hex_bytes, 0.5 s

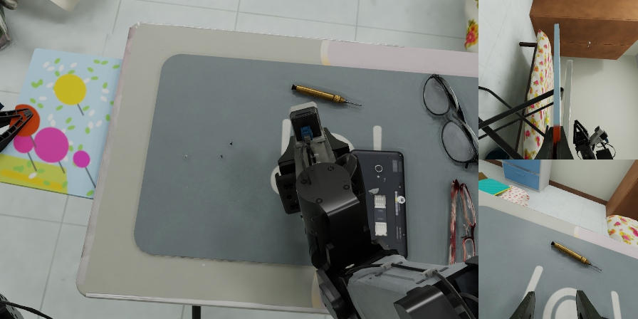R 94 802 337, -7 42 90, 96 -20 17, 41. L -314 882 408, 80 6 60, 0 -100 9, 5. Camera 860, 0 93 36, 100 0 0

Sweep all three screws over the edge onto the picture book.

7E07758387FF7F37FF8C1800800800800800800FFF
